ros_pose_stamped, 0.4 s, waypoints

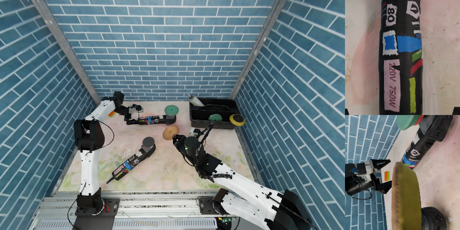R 286 -82 202, 79 48 -38, -16 -44 -88, 17. L 514 177 88, 16 -62 -76, -99 -8 -15, 92. Camera -55 -56 798, 64 -2 -77, -1 -100 1
right_pose: {position: {x: 0.2856, y: -0.0819, z: 0.2019}, orientation: {x: -0.776, y: 0.295, z: -0.344, w: 0.439}}
right_gripper: {position: 0.0169}
left_pose: {position: {x: 0.5143, y: 0.1766, z: 0.0877}, orientation: {x: 0.672, y: -0.656, z: 0.295, w: 0.177}}
left_gripper: {position: 0.0923}

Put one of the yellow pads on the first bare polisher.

right_pose: {position: {x: 0.2678, y: 0.0221, z: 0.2024}, orientation: {x: -0.749, y: 0.328, z: -0.257, w: 0.516}}
right_gripper: {position: 0.0128}
left_pose: {position: {x: 0.5143, y: 0.1766, z: 0.0878}, orientation: {x: 0.672, y: -0.656, z: 0.295, w: 0.177}}
left_gripper: {position: 0.0928}
